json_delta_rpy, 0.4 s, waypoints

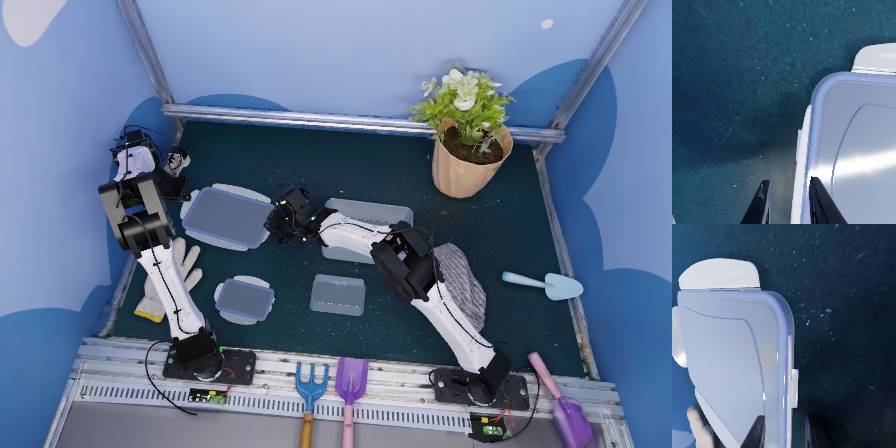R 375 227 19, 33 63 -70, -16 -70 -70, 21. L 438 481 35, 23 -16 -96, -15 -98 13, 21. Camera -192 21 987, 52 2 -85, 8 -100 2

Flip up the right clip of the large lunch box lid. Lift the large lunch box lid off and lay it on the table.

{"right": {"position": {"x": 9.4, "y": -6.7, "z": -3.9}, "rotation": {"roll": -2.4, "pitch": -3.1, "yaw": -0.7}, "grip": 0.25}, "left": {"position": {"x": -18.8, "y": -10.8, "z": -13.8}, "rotation": {"roll": -2.4, "pitch": 4.3, "yaw": -2.7}, "grip": 0.24}}
